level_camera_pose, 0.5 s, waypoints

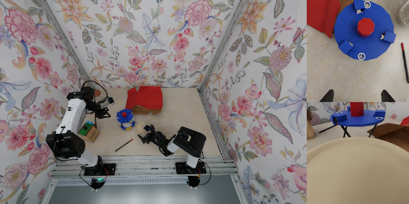R -81 801 357, -77 24 59, 61 1 79, 86. L -320 667 433, 41 89 19, 47 -3 -88, 57. Camera 881, 0 78 63, 100 0 0
R480700339423524559561501579086 L420667358541589519547497412057

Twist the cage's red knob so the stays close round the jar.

R478693340421514559560500580075 L441673366521597507537499407056
